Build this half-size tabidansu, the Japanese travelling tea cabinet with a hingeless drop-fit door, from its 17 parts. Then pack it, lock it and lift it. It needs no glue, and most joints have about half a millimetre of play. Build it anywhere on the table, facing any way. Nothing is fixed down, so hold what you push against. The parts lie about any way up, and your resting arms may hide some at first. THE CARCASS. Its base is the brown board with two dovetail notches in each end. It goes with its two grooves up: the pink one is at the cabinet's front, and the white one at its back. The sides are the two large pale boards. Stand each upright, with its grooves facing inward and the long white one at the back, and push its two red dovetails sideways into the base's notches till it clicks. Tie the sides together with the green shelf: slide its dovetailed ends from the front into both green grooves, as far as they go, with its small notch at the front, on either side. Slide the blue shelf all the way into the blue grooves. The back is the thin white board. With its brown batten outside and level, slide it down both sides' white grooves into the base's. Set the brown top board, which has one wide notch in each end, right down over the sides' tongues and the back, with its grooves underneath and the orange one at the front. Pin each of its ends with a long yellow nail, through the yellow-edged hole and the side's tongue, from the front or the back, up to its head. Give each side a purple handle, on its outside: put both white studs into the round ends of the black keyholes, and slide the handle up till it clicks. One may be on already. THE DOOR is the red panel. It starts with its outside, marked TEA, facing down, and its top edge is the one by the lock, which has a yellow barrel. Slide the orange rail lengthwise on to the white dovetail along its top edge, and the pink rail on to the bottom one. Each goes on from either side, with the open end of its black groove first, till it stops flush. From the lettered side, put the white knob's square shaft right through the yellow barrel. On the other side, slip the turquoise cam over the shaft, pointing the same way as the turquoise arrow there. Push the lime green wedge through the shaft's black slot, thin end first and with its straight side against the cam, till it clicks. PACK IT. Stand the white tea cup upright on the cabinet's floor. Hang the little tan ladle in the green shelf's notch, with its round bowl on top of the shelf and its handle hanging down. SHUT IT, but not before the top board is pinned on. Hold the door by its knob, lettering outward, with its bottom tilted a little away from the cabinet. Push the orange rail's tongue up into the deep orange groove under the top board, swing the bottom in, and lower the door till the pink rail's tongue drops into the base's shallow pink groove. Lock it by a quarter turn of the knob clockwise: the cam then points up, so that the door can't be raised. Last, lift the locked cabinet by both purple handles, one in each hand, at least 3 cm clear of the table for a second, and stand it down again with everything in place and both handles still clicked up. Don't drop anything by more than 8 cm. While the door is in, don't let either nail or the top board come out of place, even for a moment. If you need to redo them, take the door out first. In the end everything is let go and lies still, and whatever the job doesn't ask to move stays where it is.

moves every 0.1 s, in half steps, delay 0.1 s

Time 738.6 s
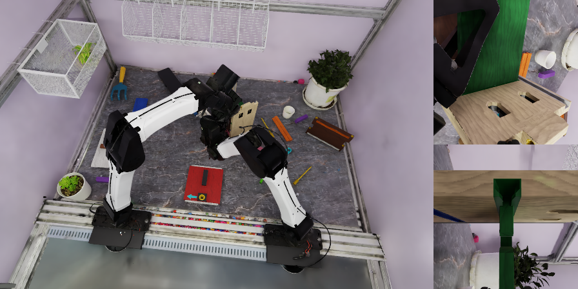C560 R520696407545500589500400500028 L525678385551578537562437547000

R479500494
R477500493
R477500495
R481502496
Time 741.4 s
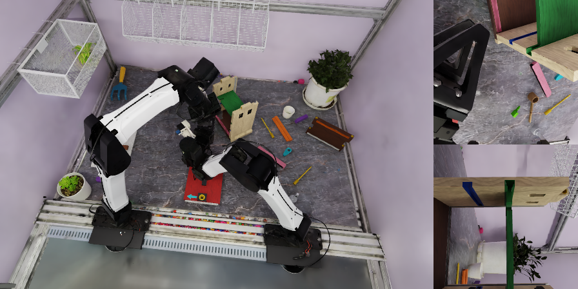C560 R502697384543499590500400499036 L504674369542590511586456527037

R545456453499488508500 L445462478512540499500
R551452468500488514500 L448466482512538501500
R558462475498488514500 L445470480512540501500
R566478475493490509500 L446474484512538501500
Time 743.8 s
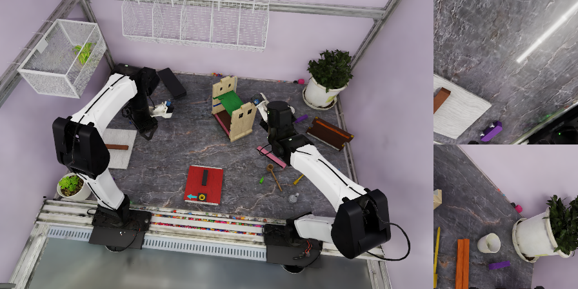C560 R562670382521542588568429518036 L440688361492599485558492419037

R514512551483508528500 L428524536516554520500
R506508554488508519500 L428526542518554520500
R502506532491506513500 L431528548518556520500
R501508512495504509500 L431530552520556520500
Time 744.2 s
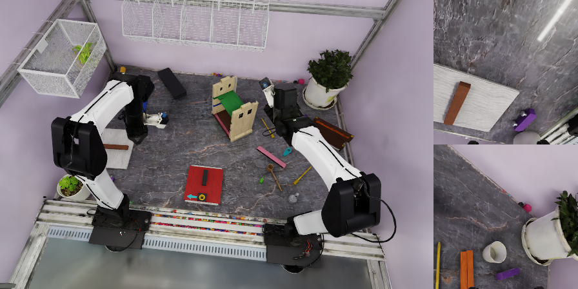C560 R564669392519549585577439518036 L430695361480597486537495407037

R506510495494504505500 L434532558521556522500
R507508493496504504500 L438530557521552522500
R507508493496504502500 L454514556520540516500
R508508495 L461510551519532512500
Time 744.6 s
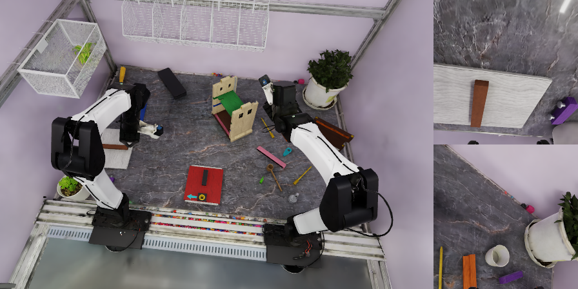C560 R563669393518550585578440518036 L420703364468595492513496401037

R508506495 L469508546517526510500
R508504495 L470512538515522508500
R504502498 L476506535515516506500
L481504532515512504500
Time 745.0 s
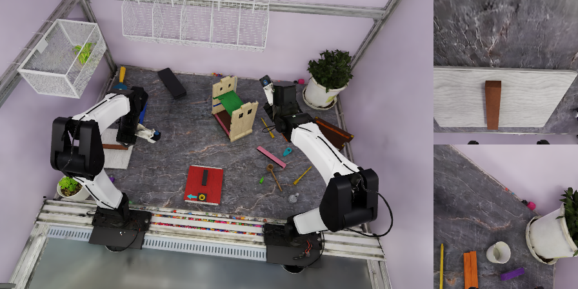C560 R564670393519551584579441518036 L416707366464593497501497400037

L485504530513508505500
L489506525510508503500
L489506523510506503500
L488510521508504503500
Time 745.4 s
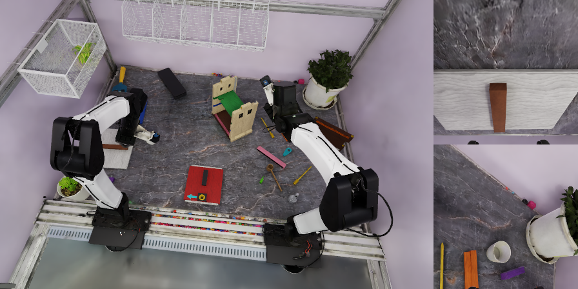C560 R564670393519552584579442518036 L415709367463593499496498400037

L488512521506504503500
L488506521508502503500
L490502521508502503500
L490496521510500503500
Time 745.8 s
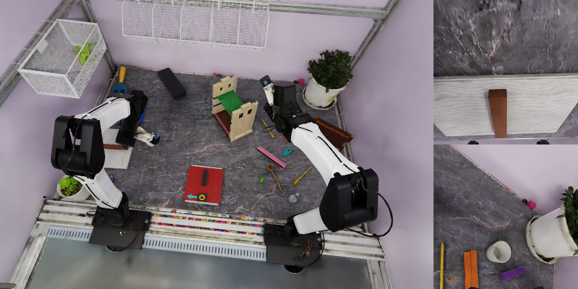C560 R564670393519552584579442518036 L415712367462593499494496400037

L490494521510500501500
L492494519510500501500
L492494519508500501500
L494494517508500501500
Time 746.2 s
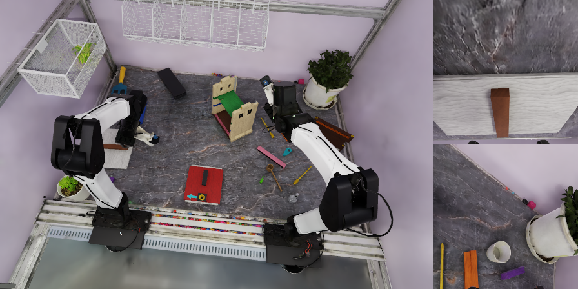C560 R564670393519552584579442518036 L414712368462593500494498400037

L495494513506500501500
L497496508
L498496504
L500496502
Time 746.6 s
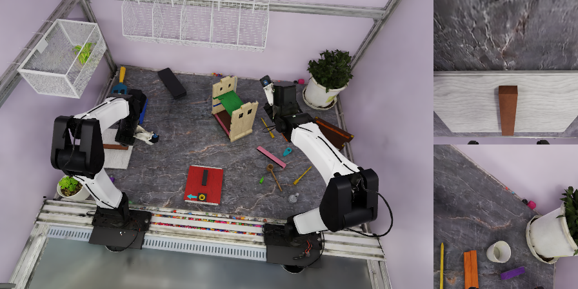C560 R564670393519552584579442518036 L414712369461592502493500400037

hold
hold
hold
hold
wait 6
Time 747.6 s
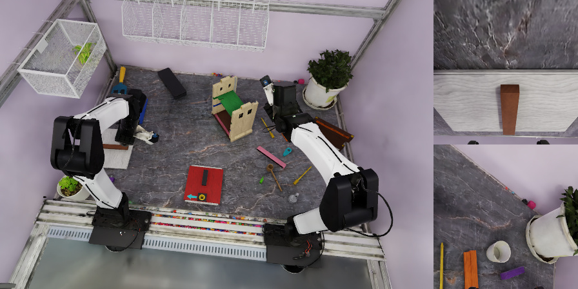C560 R564670393519552584579441518036 L413711370461592503493501400037

L494514501
L488528501
L484540500
L482550498
L484552502
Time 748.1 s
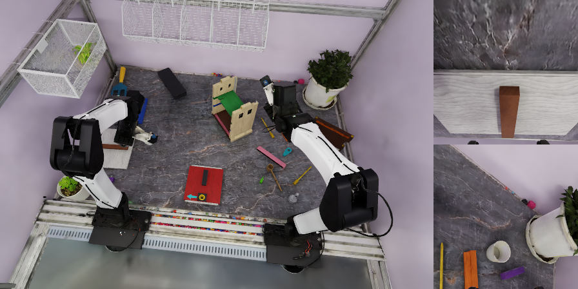C560 R564670393519552584579441518036 L412714369461592503495501400037

L487550506
L489548505
L492538505
L494534503
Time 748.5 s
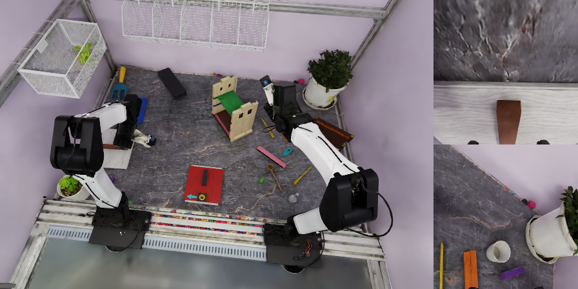C560 R564670393519552584579441518036 L409718370462592504495502400037

L494532501
L492536497
L491538495
L492538497
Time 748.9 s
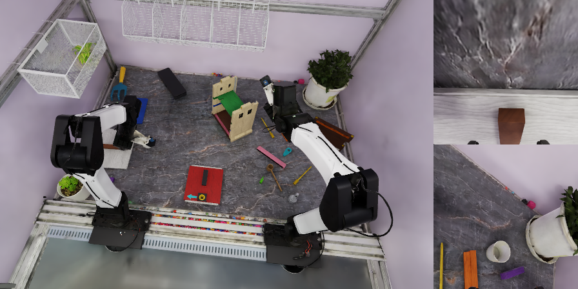C560 R564670393519552584579441518036 L408721370462592504494502400037

L496534496
L498528496
L497522494
L499520494
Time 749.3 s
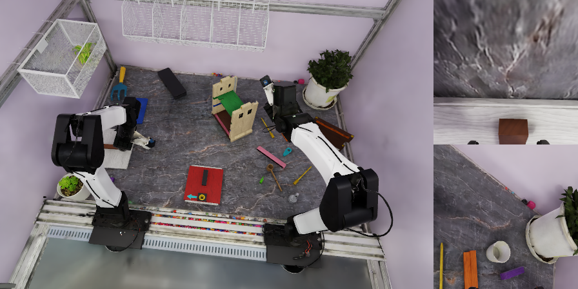C560 R564670393519551584579441518036 L408722370462592504494502400037

L499520492494500501500
L499520492494500501500
L499518492
L500512496
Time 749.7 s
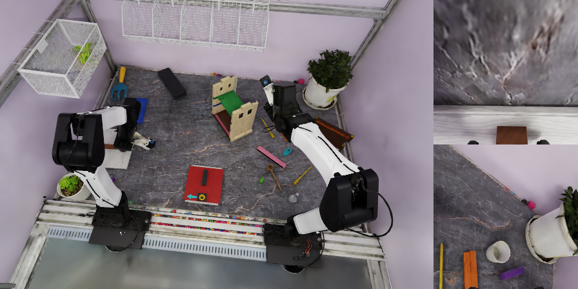C560 R564670393519551584579441518036 L408724370461592503494501400037

L500504500
hold
L500500500500500500463
L500500500500500500463
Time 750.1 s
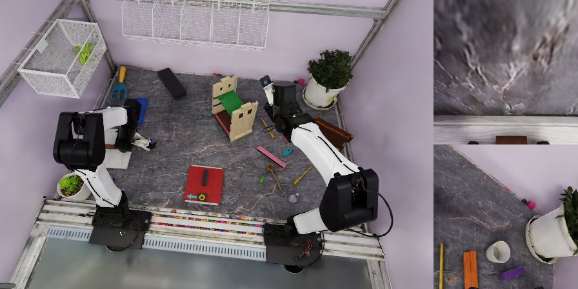C560 R564670393519551584579441518036 L408725370461592503494501400027

L500500500500500500483
L500500500500500500483
L500500500500500500483
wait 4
R491490477494502503500 L507478493500494496490
R483482456490502503500 L515456488497490492490
R476476432486506504500 L529448487501480488490
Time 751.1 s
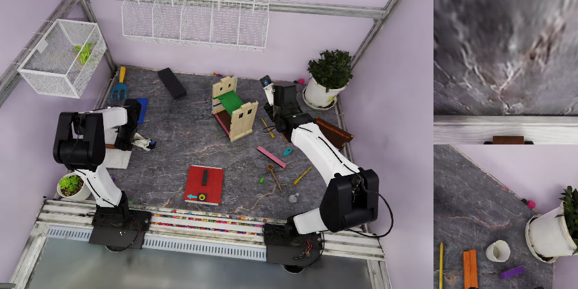C560 R564670391520552583579441518036 L408725369461592502495500400017

R465472419485506506500 L541444489506474483490
R467478421484508504500 L547448491510470481490
R467482421486508504500 L556450494512468479490
R467484419486508504500 L562448499514466478490
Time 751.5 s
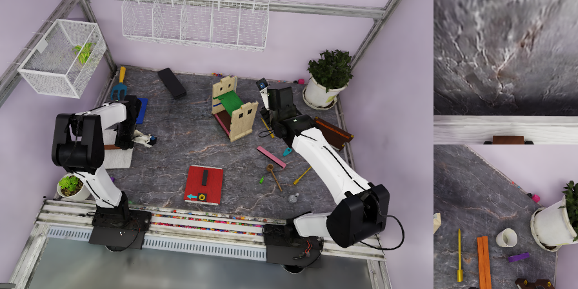C560 R558664381519555581580444520036 L411720368466594498506500400017

R467482423490508503500 L563448503516464478490
R467476423492506503500 L567446505516464478490
R467476423494506503500 L569444502515462476490
R468480427494506503500 L567446503514464478490
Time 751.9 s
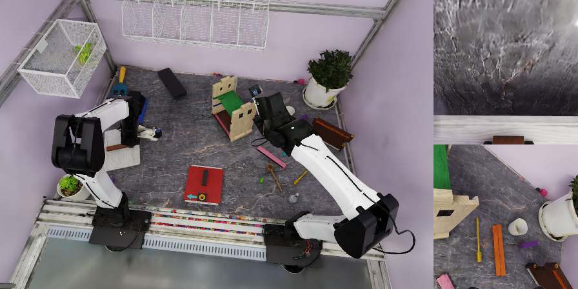C560 R550661370517558580581446522036 L419715368474597499521505402018

R466482427494508505500 L568446500513462476490
R465486425494508505500 L570446500511460477490
R470488427494508503500 L568448498511462477490
R469490425496508502500 L570446498511462475490
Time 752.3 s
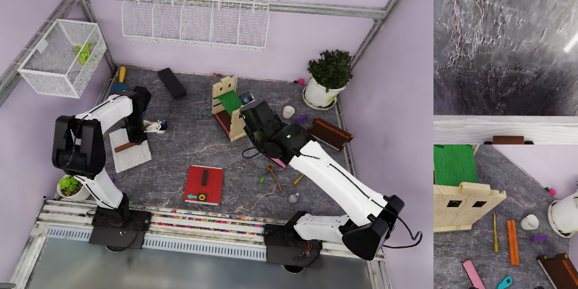C560 R541658359513559580582448524036 L428711369482598500536507407018

R471492425496508502500 L572446496509460475490
R472494431498508502500 L570446496509462475490
R470500431498508502500 L572444494507462475490
R466506433498508500500 L571444490505462473490
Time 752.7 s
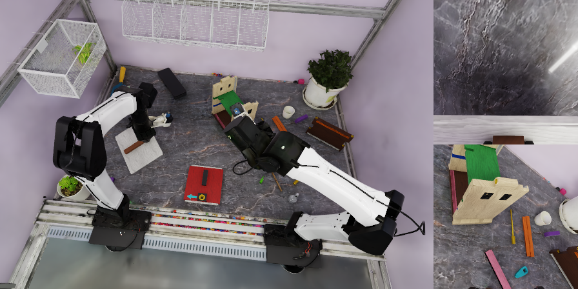C560 R533656347509559580584452526036 L436707369490600501552506415018

R465512436496506498500 L569444490505462473490
R465516438496506498500 L571446488503462473490
R465518438498506500500 L573446486501462474490
R463516438498506500500 L573446486501462474490
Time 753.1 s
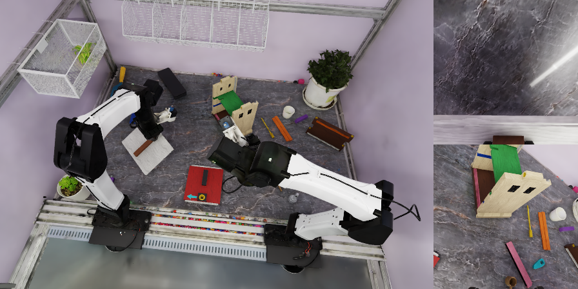C560 R524657337504561579585456529036 L445702368499600501565501424018

R463522438498504498500 L571446484499462474490
R463524438496504498500 L568446482497462474490
R463528436496504498500 L570444480497464474490
R479518458498506496500 L555452484500472478490
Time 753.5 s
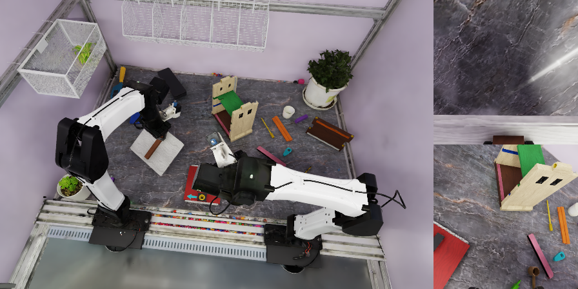C560 R515661326499563578586460533036 L454699366507600499577494436018

R477522458500504496500 L556452482497472476490
R473528455499500494500 L562448479495468476490
R466530449499496494500 L566446478495468474490
R467534455499496490500 L577440473491464473490
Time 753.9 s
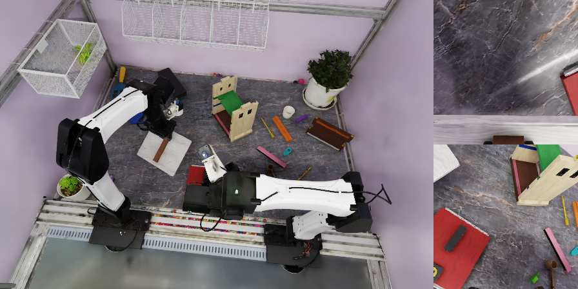C560 R509664318496564577586463535036 L460696363514599497584487447018

R474534463501496490500 L583440467486458469490
R485524476501498490500 L590436462482454468490
R494516487501500490500 L592436455480452466490
R504510496501502490500 L591436453476452468490
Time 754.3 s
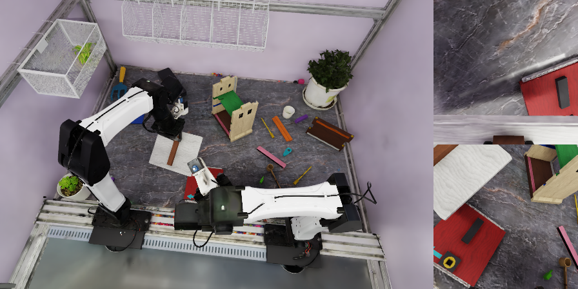C560 R504668313494564577585463538036 L471692359523597493590476464017

R506508497501502490500 L589434452474452469490
R506508497501500490500 L589434450470452469490
R506508497501500488500 L585434446468452469490
R506508497501500490500 L582436442467454472490
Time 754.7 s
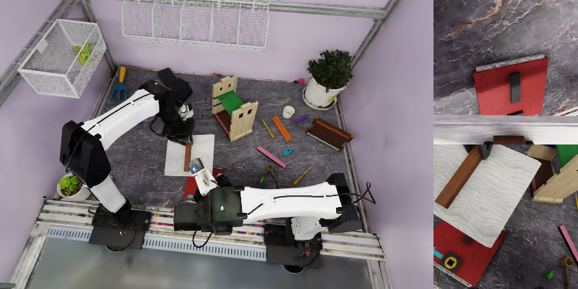C560 R504669313494564577585463537036 L482688352533593487593465488018

R506504497501500492500 L582434440465456472490
R506500499 L578436439463460474490
R504496500 L570440442465464476490
R502496500 L555446454471470479490
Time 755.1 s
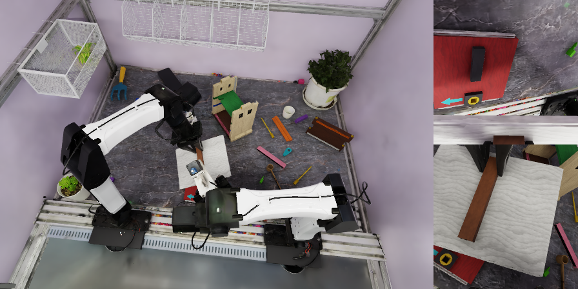C560 R504670312497564577584460537036 L492685344542588479591460513018

L545452457476476481490
L537458458478482484490
L533466456480486486490
L528468461483490488490
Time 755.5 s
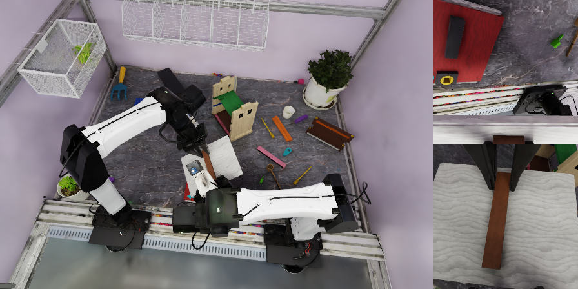C560 R504670312497564577584460537036 L497682339548584474587460529018

L520472466487492487490
L517474470489494489490
L515478468491496489490
L517478468491498491490
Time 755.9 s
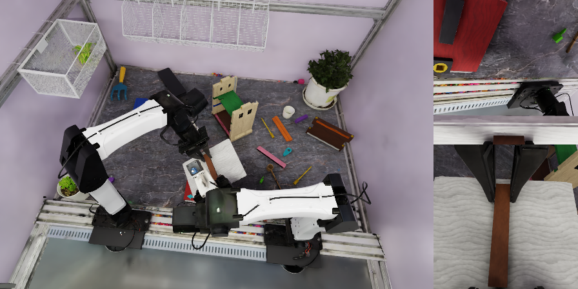C560 R504670312497564577584460537036 L499683336548583471586462535018

L515478468493498491490
L515474474495500489490
L512474479497500488490
L512470483497500488490
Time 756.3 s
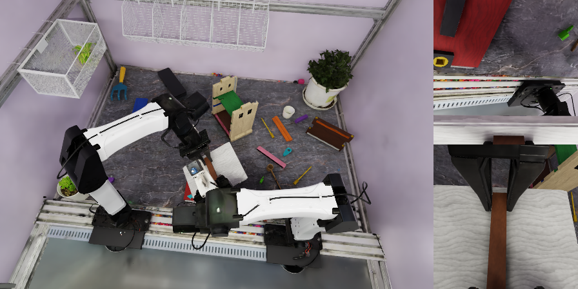C560 R504670312497564577584460537036 L499684333547583469586464537018

L512470485499500488490
L512470485499502488490
L512470485499502488490
L511474487499502488490
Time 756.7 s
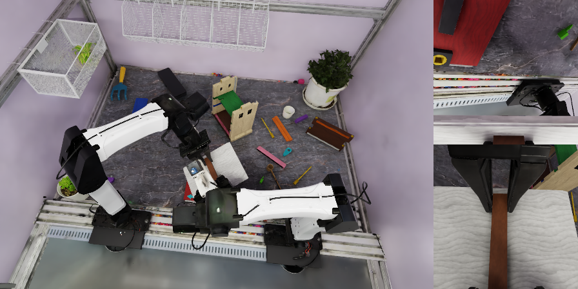C560 R504670312497564577584460537036 L499683333548582469585464537018

L507480491499500492490
L506490497
hold
hold
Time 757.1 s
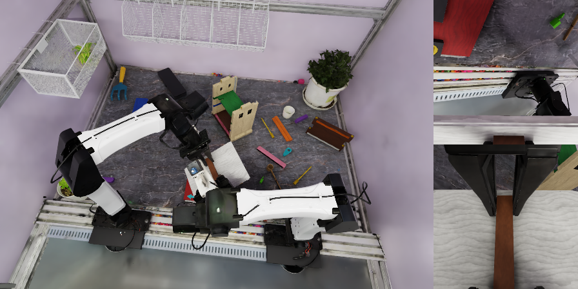C560 R504670312497564577584459537036 L500680331552580469584460537018

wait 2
R499506510
R498512518
R497518527
R502522532
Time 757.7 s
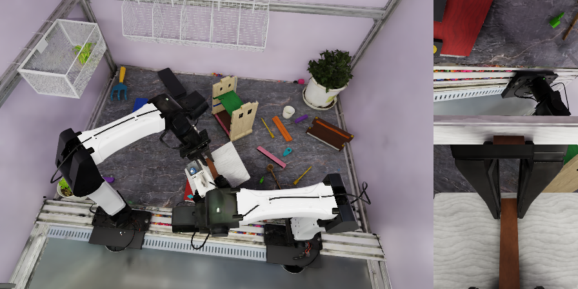C560 R503670313496564577584461537036 L500680331552580469584460538018

R502522534
R502522532
R501520528
R501520524
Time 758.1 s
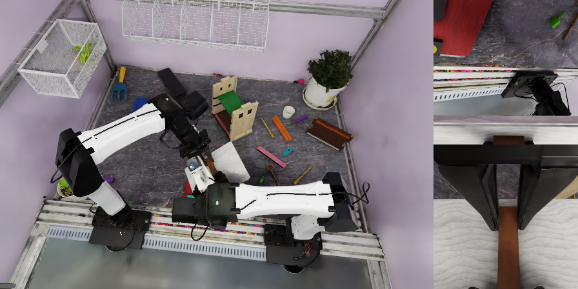C560 R503674317497564577584459537036 L500680331552580469584460538018

R502516522
R504512514
R504512514
R504514514
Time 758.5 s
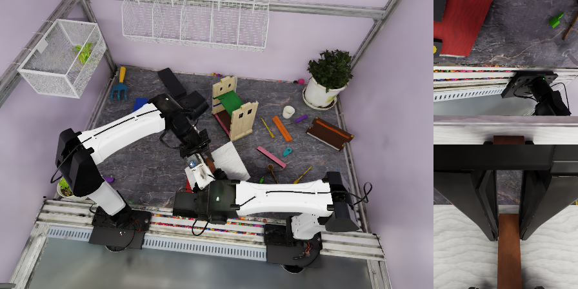C560 R503675320497563577583459537036 L501680331552579469584460538018

R506516517
R506516515
R505512511
R507508505
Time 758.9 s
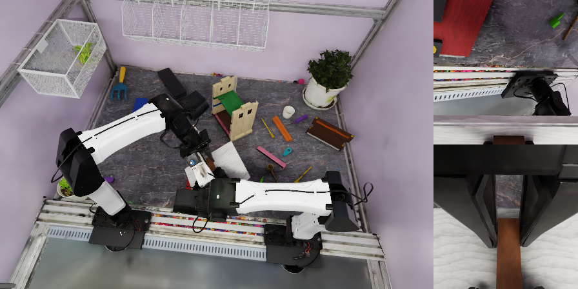C560 R503677322497563578583458537036 L501680331552580469584460538018

R506506503
R508506503
R508508503
R508508503
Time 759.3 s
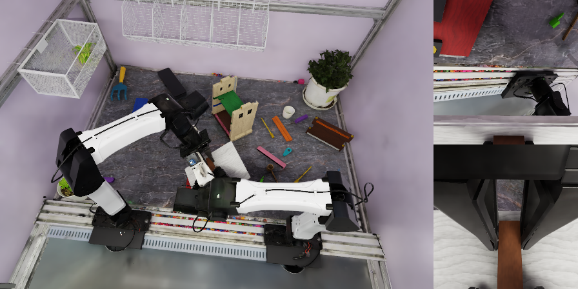C560 R503677322497563578583459537036 L501680331552580469584460538018

R506506501
R502506498
R500506498
R500504498
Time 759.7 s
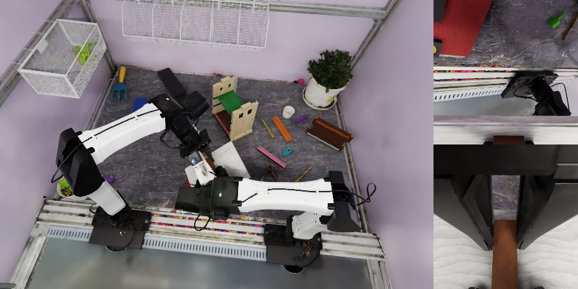C560 R504677323497563577583459537036 L501680331552580469584460538018

hold
hold
R500500500500502500464
R500500500500502500464
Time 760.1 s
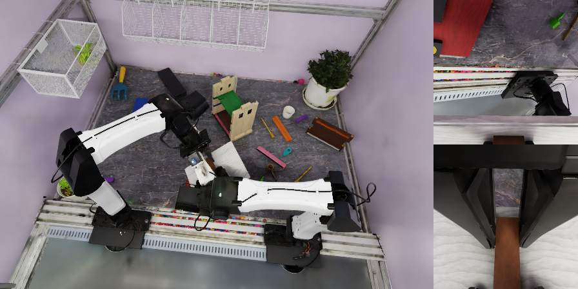C560 R504678323497564577583459538027 L501680331552580469584460538018

R500500500500502500484
R500500500500502500483
R500500500500502500483
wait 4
L500500500500500500530
L500500500500500500530
L500500500500500500525
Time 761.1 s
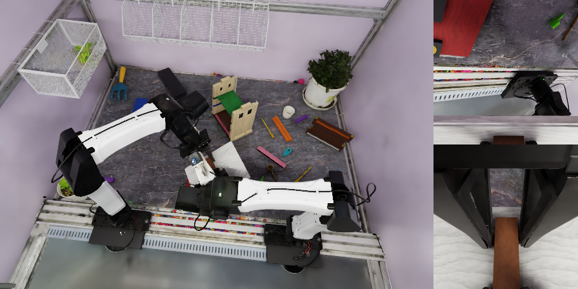C560 R504678323497564577584460537018 L501680331552580469584460538034

hold
hold
hold
hold
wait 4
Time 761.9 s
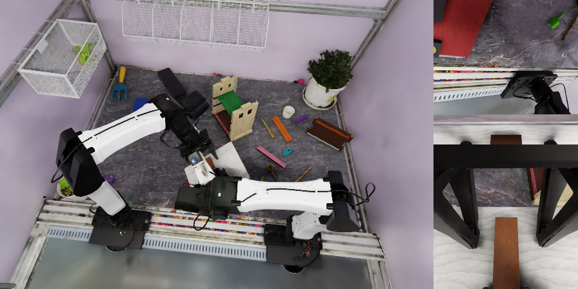C560 R503678323497564576584460537018 L501680331552580469584460538047

L490496499498502500500
L484490500498504502500
L476484501498504504500
L470482501498506504500
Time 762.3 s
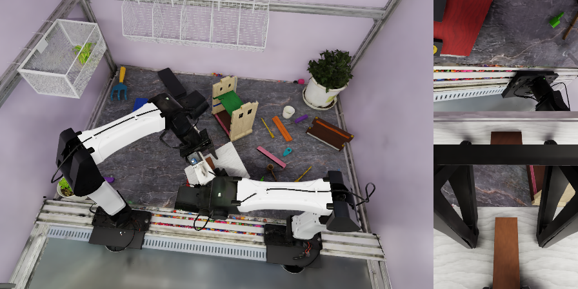C560 R503678323497564576584460537018 L500679331552580469584460537047

L467486510501504508500
L466490516505504509500
L478492535517508508500
L488494554529510507500
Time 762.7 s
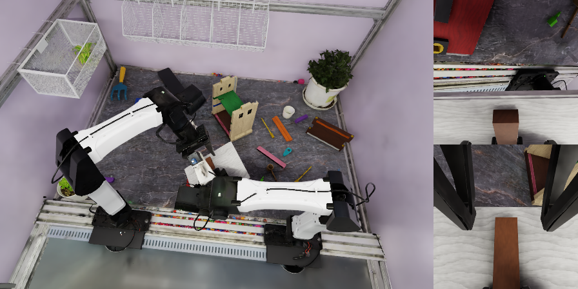C560 R503678323497564576584460537018 L498675333550581470585460534047

L502496568539512504500
L509498578547514503500
R518486482494500505490 L515498581551516502500
R536474462489500507490 L522496586555518502500
